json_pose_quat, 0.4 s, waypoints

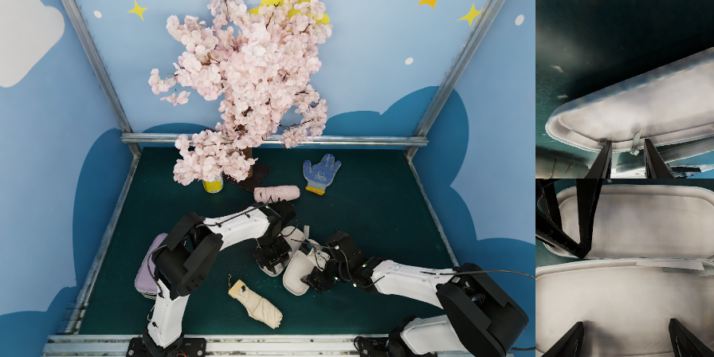R 224 -93 19, 32 52 -79, 85 -53 -1, 79. L 225 7 28, -21 -25 -94, 49 -87 12, 28. Camera -122 67 891, 63 -3 -78, -1 -100 3
{"right": {"position": [0.224, -0.093, 0.019], "rotation": [0.160, -0.830, -0.456, -0.280], "gripper": 0.079}, "left": {"position": [0.225, 0.007, 0.028], "rotation": [0.099, 0.956, 0.240, -0.136], "gripper": 0.028}}

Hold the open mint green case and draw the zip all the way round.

{"right": {"position": [0.207, -0.110, 0.000], "rotation": [0.148, -0.844, -0.453, -0.245], "gripper": 0.080}, "left": {"position": [0.218, 0.015, 0.030], "rotation": [0.100, 0.979, 0.159, -0.081]}}
